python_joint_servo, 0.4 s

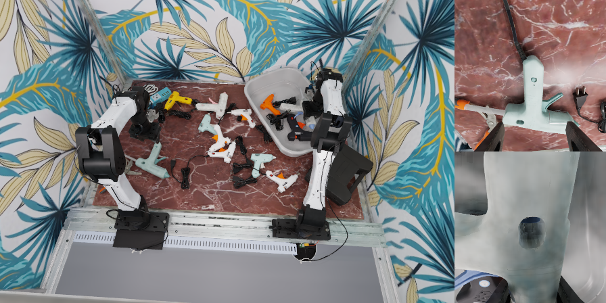R joints -9 147 141 -81 -1 -18, 497 -377 56, 3 2 -100, 16 -99 -2, 40. L joints 3 100 77 -68 1 10, 311 315 107, -2 -1 -100, -14 -99 1, 60. Camera -188 -31 951, 48 2 -88, 5 -100 0
right.servo_j([-0.152, 2.567, 2.457, -1.415, -0.024, -0.312])
right.gripper.move(0.040)
left.servo_j([0.044, 1.737, 1.341, -1.181, 0.009, 0.180])
left.gripper.move(0.060)

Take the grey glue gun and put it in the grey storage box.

right.servo_j([-0.153, 2.559, 2.446, -1.404, -0.021, -0.315])
right.gripper.move(0.066)
left.servo_j([0.028, 1.756, 1.189, -0.971, 0.011, 0.146])
